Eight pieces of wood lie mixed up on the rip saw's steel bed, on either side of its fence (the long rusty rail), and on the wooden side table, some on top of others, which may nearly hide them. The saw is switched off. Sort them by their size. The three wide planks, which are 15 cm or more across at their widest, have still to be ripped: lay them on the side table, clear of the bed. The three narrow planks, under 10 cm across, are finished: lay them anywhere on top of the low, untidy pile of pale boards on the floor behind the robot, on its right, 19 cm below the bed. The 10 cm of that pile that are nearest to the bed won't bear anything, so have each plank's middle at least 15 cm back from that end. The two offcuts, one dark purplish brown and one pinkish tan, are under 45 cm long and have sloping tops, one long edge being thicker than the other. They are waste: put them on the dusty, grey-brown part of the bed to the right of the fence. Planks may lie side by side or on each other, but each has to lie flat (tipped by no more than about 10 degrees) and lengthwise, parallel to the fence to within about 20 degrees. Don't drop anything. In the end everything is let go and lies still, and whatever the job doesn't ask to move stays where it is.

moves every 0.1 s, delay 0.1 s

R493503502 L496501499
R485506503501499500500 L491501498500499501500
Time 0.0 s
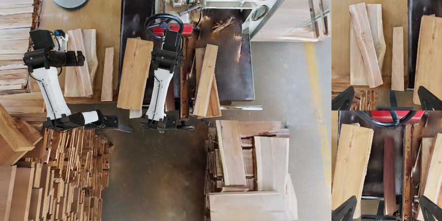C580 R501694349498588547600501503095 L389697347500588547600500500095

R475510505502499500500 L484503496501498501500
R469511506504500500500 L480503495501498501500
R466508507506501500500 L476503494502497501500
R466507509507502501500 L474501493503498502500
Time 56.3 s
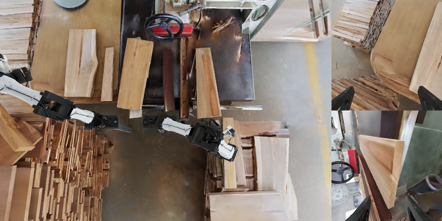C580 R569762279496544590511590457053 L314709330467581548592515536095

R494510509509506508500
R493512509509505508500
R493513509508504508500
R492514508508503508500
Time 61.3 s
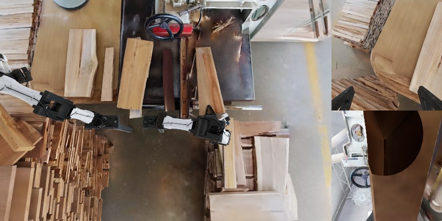C580 R565755302500516599501599484017 L314709330467581548592515536095

R506462515501505501490
R507461516502506501490
R508461516502507501490
R509460515503508501490
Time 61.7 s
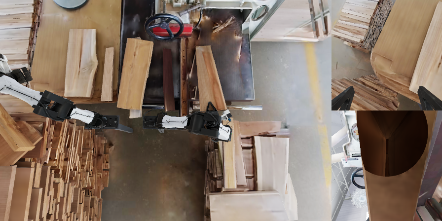C580 R565748306500519598500598481017 L314709330467581548592515536095

R511458515504509500490
R512457514506509499490
R514456514507510498490
R515455514509510498490
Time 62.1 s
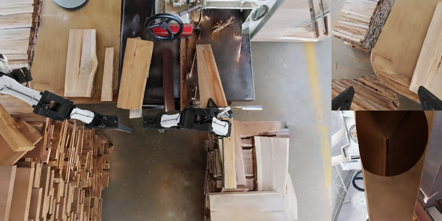C580 R564743310502524597497597476017 L314709330467581548592515536095

R516453514510511496490
R517450513511510495490
R518448513512510493490
R519444512513508491490
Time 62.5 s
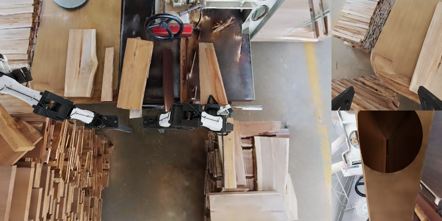C580 R564739312507527596491596474017 L314709330467581548592515536095

R517441513515507490490
R516436513516505488490
R513432514517504487490
R512428515517502484490
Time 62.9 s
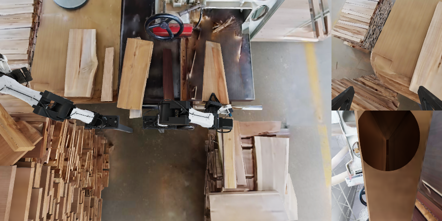C580 R567736314517529594481595474017 L314709330467581548592515536095

R509423516518499481490
R506427514516495479490
R504428512515493477490
R501430511513492475490
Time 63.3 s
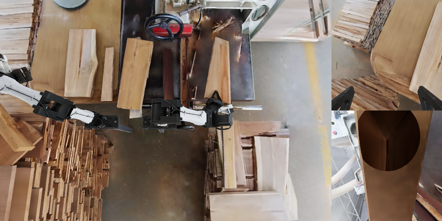C580 R569732316526526593473594481017 L314709330467581548592515536095

R499434511512492474490
R496437510511490473490
R496440509509490472490
R496442507509490472490
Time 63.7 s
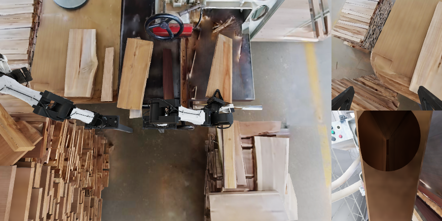C580 R571729317528524593471594485017 L314709330467581548592515536095

R495443507508489471490
R495443507508489471490
R495445507508489471490
R496450507508489473490
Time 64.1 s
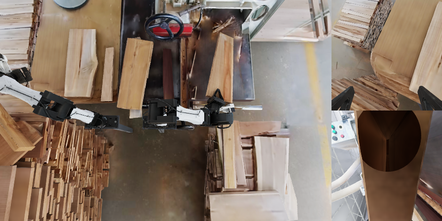C580 R570725317529522593475596485017 L314709330467581548592515536095

R497459507507489477490
R497468506506490482490
R499476504505493485490
R500483502503495488490
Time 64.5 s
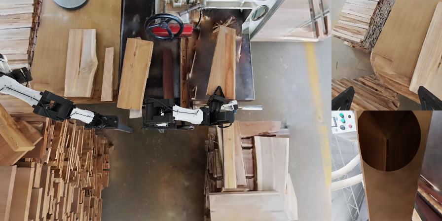C580 R570718319525515596486598489017 L314709330467581548592515536095

R501490501502498491490
R503495499500500494490
R504499499499502497490
R504502499
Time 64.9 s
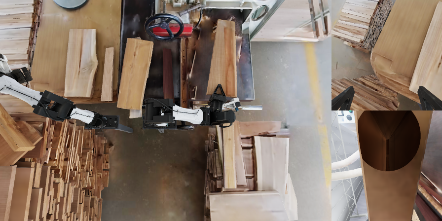C580 R569714320521509597496600491017 L314709330467581548592515536095

R504503499499503500490
R504504498499503500490
R503504499499503501490
R502505499498502502490
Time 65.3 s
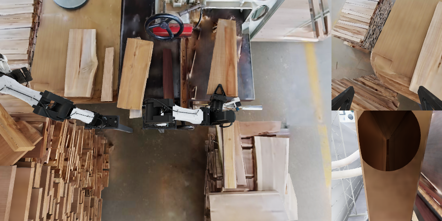C580 R570713320521509597498600492017 L314709330467581548592515536095

R502506499498502503490
R502506499498502502490
R503504499
R503502499
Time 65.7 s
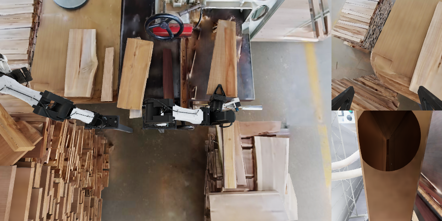C580 R570714320522510597496600491017 L314709330467581548592515536095

hold
hold
hold
R500498500
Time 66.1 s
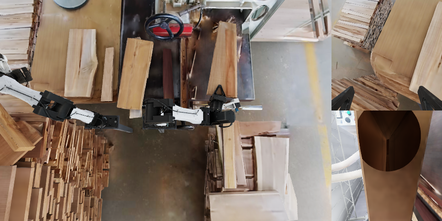C580 R570715319523511597496599490017 L314709330467581548592515536095

R500497500
R500498500
hold
hold
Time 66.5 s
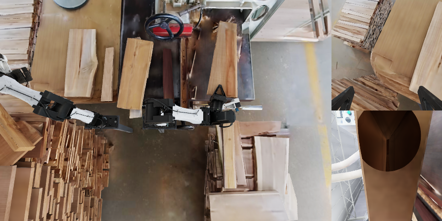C580 R570715319523511597496599489017 L314709330467581548592515536095

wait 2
R498494502501501500490
R497488503501502499490
R495477505501504498490
R493469507501506497490
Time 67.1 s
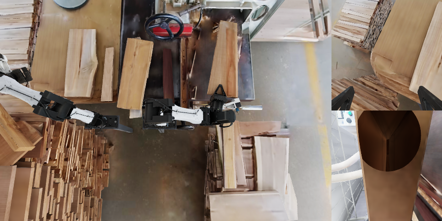C580 R570712320524510596496599490017 L314709330467581548592515536095

R491463508503508496490
R491462508504510497490
R491463507506512498490
R493465505507514499490
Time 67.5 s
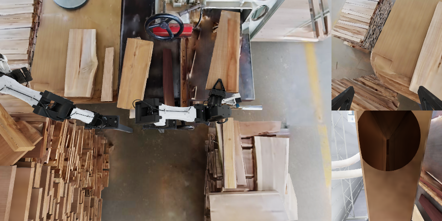C580 R565699323525506597503600493017 L314709330467581548592515536095

R494467504509515499490
R497467503510515499490
R498466503512516498490
R499464502514516498490
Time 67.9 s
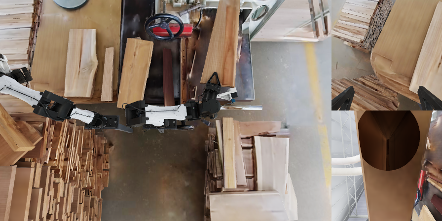C580 R556688326526499597505600500017 L314709330467581548592515536095

R498464502516516497490
R499462500517516497490
R500462500519516496490
R502461500521516496490
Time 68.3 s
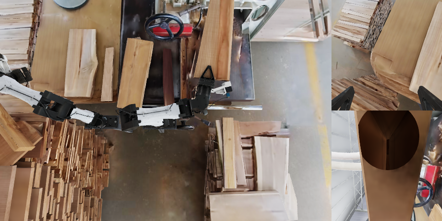C580 R546678331521489597507599510017 L314709330467581548592515536095

R502461500522516497490
R503461500524516498490
R503461500525516498490
R503461501526516498490
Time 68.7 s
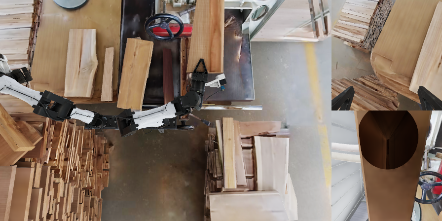C580 R538673336513481597508598518017 L314709330467581548592515536095

R504463502527516500490
R504463502528515501490
R504465503528515502490
R504466504529515503490
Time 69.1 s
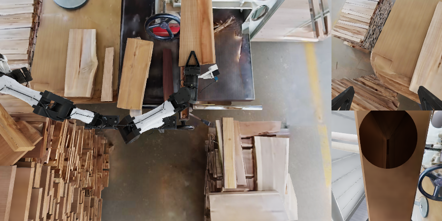C580 R527668343503471596507596528017 L314709330467581548592515536095

R503469505528515504490
R504472506527515506490
R504476507524515507490
R504477507523516507490
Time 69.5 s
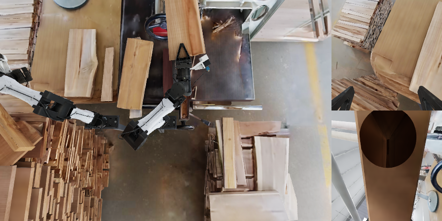C580 R514666352490462592502592539017 L314709330467581548592515536095

R502479506522516508490
R500480505521516508490
R499481504519516508490
R497481502518515507490
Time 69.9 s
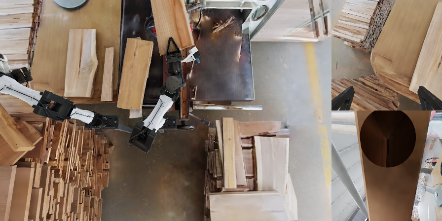C580 R502668360482459589496591541017 L314709330467581548592515536095

R496481501517515507490
R494482500517515507490
R493482499516514508490
R493483499515514508490
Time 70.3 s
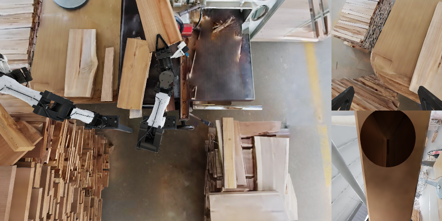C580 R490670364475459588493591541017 L314709330467581548592515536095

R493483498514514508490
R493483498513514508490
R507479495514516509490
R507481496513516509490
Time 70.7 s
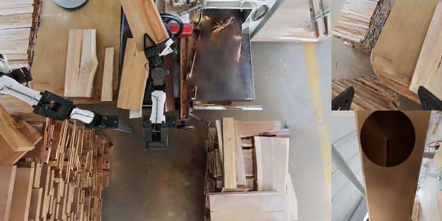C580 R476674367468461586491592538017 L314709330467581548592515536095

R503483497512516510490
R511481497512518511490
R505484497511516510490
R501485497511515510490
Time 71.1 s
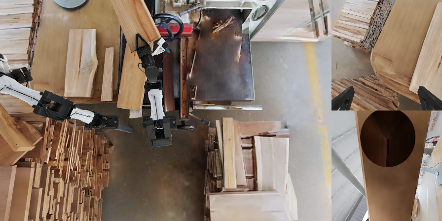C580 R467677369465464587491593535017 L314709330467581548592515536095

R508481496512516511490
R504484497511516511490
R502484496511516512490
R510478495512517513490
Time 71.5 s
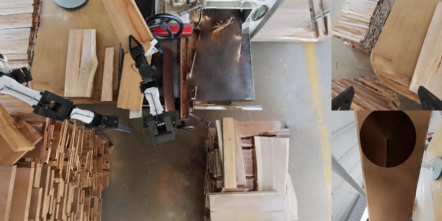C580 R458683371464470588493595530017 L314709330467581548592515536095

R508479496512517513490
R506479495512517514490
R512474495513518514490
R510477495512518515490
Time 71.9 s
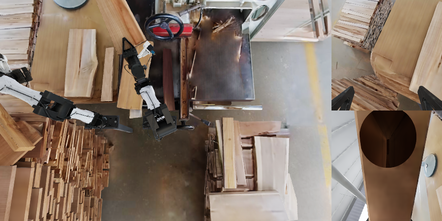C580 R449690372464476590495597524017 L314709330467581548592515536095

R507478495512518515490
R513472495513518516490
R510475496512518516490
R508476495511519517490
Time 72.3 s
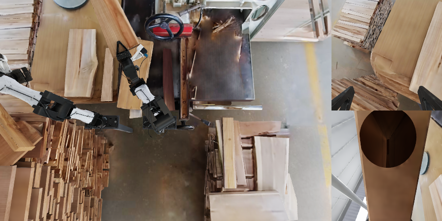C580 R441698372465482592498598519017 L314709330467581548592515536095

R513469495513519518490
R510471496512519518490
R508472497512519519490
R512464497513519520490
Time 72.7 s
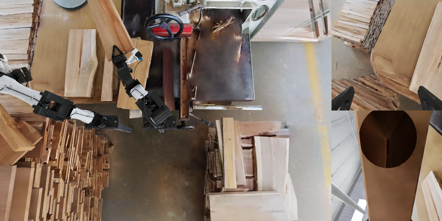C580 R434707371468488594502599513017 L314709330467581548592515536095

R510467497512518520490
R507471496511519520490
R510467498512518520490
R507474497510518519490
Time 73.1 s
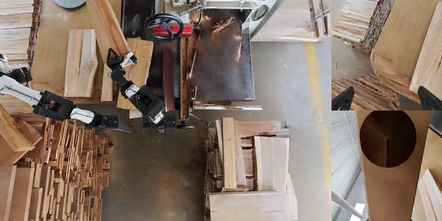C580 R426712370471490595503599512017 L314709330467581548592515536095

R505480496508518518490
R508477497509518519490
R505482498507517518490
R502487497506517517490
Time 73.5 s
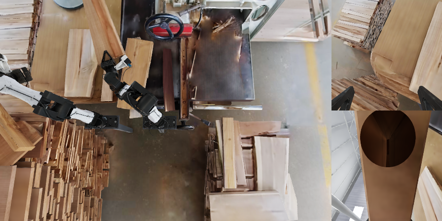C580 R419716369474491596504599511017 L314709330467581548592515536095

R506483498506517517490
R501488497505516516490
R498492497504515514490
R503490499505515514490
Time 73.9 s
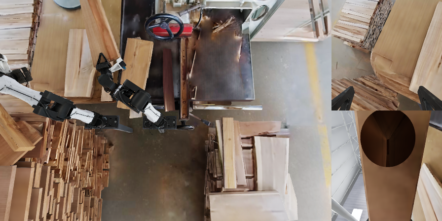C580 R412720368477492597504599509017 L314709330467581548592515536095

R499494499504514513490
R496498498503514512490
R500494499503515513490
R496497498503514512490
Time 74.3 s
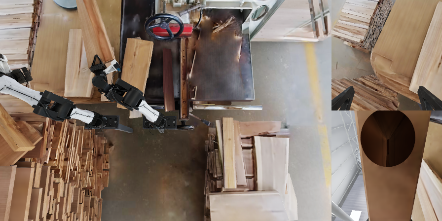C580 R403724367478493597505600509017 L314709330467581548592515536095

R493500498502513511490
R499498501502513511490
R496502500501512510490
R493507500500512508490
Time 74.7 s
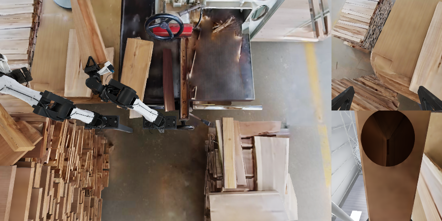C580 R394728367478492597504600509017 L314709330467581548592515536095

R497505501500512508490
R493510500500511507490
R493513498499511506490
R495511500499511506490
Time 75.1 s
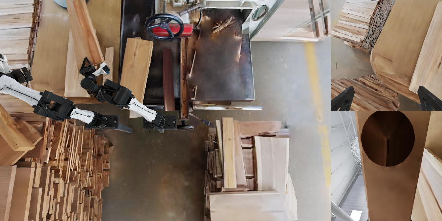C580 R386731367478493597504600508017 L314709330467581548592515536095

R497510499499511506490
R501507499499511506490
R503505501500512507490
R506504501500512507490
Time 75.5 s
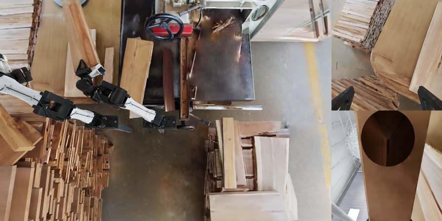C580 R378736366476494597506600507017 L314709330467581548592515536095

R510502501500512507490
R512501500500512507490
R513501500500512508490
R512500501500512508490
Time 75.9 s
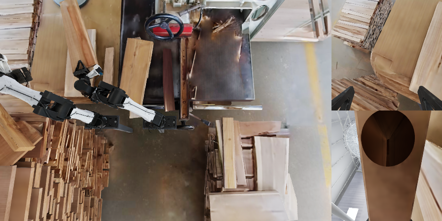C580 R375738366476495597507600507017 L314709330467581548592515536095

R512500501500512508490
R512500500500512508490
R515499500500512508490
R517498501500513508490
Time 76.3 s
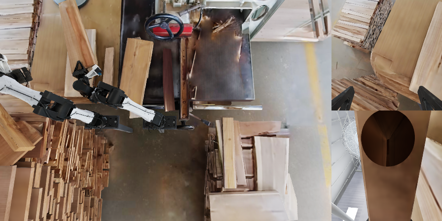C580 R372740366475496597508599506017 L314709330467581548592515536095

R519496501500513508490
R520495502501513509490
R520495502501513509490
R520495502501513509490
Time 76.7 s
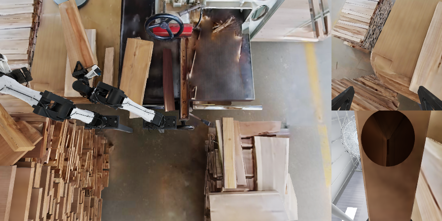C580 R372740366475496597509599506017 L314709330467581548592515536095

R519494502501512509490
R518492502501511509490
R516491502501510508490
R513492502501508506490
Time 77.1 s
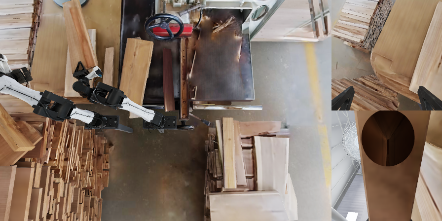C580 R374740365481495598505600506017 L314709330467581548592515536095

R509496502500505503490
R504500501
R500503500
R497503500499498497490
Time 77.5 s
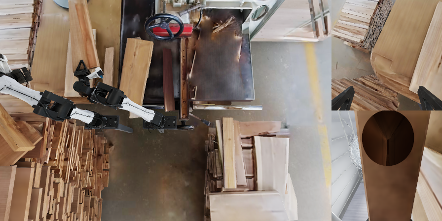C580 R378738366489493599499600507017 L314709330467581548592515536095

R497503500499498497490
R497503499500498497490
R495507499498498496490
R493510500496498496490
R490515500494498496490
